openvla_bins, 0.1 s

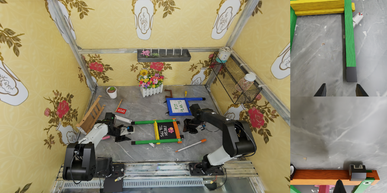R 290 255 886, -32 64 70, 8 76 -65, 0. L -109 273 826, 69 43 59, 4 79 -62, 41. Camera 889, -1 -65 -76

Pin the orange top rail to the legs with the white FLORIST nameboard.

128 128 128 128 128 128 0 124 117 138 131 120 144 112
